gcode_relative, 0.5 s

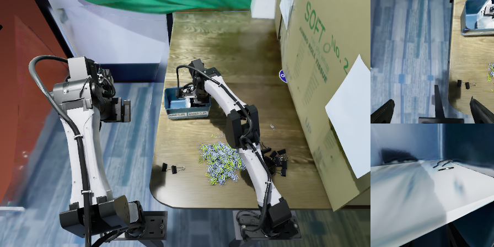R 552 -11 62, 39 3 -92, 92 2 40, 37. L 267 280 321, 48 3 -88, 3 -100 -2, 92. Camera -149 42 866, 57 2 -82, 0 -100 -2

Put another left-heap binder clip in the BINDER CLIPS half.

T1 G91 G1 X-9.0 Y11.5 Z82.4 A4.4 B-6.7 C-0.2 S35.9
